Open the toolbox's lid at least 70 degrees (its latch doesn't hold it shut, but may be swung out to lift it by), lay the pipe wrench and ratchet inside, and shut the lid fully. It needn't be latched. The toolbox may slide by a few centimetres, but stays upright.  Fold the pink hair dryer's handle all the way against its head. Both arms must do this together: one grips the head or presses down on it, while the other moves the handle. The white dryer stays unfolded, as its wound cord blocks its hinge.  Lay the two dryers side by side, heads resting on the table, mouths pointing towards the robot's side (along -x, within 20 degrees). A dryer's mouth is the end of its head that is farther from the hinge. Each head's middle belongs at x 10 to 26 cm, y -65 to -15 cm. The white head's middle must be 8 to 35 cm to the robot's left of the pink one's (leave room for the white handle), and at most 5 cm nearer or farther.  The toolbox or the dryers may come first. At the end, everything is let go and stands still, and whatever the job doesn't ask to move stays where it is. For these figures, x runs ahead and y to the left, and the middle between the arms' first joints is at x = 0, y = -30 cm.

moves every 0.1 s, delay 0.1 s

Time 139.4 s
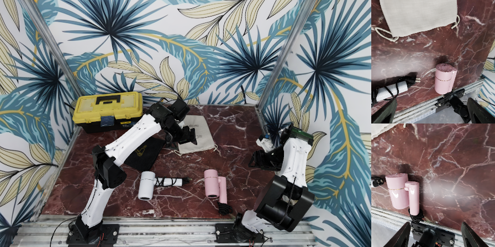C551 R581683338467594509594533501060 L506676358542591499591458504089

R501499502 L495480492502503497500
R501499502 L497483494502502497500
R501499502 L498490497
hold
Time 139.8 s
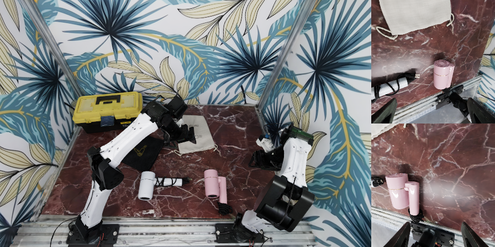C551 R581682338467594509595533501060 L505670356545589501589455501089

L500505499
L500505500
L500505500
L500505500
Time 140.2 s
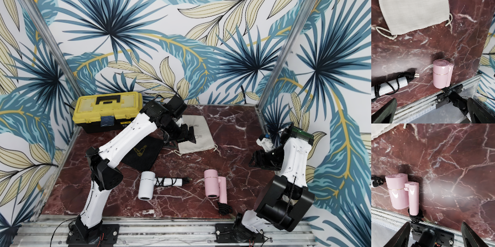C551 R581682338467594509594533502060 L505670356545589500589455501089

L500505500
L500505500
L500505500
L500505500
L500505500
L500505500
L500505500
L500505500
L500505500
L500505500
L500505500
L500505500
L500505500
L500504500
L500503500
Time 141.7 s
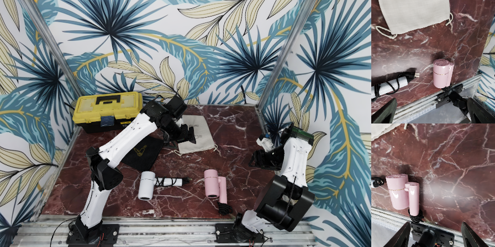C551 R581682338467594509594533502060 L505670356545589500589455501089

done
